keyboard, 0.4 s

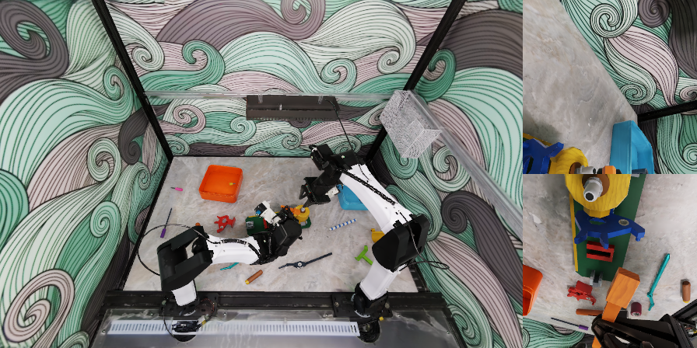R 162 667 433, -40 92 2, 29 15 -95, 32. L 101 709 428, 23 24 94, 48 -87 10, 5. Camera 887, 0 76 65, 100 -1 0

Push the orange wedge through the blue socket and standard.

R> d21 f1 s15 i7 q10 l9 L> d7 f2 w3 k11 e12 x5
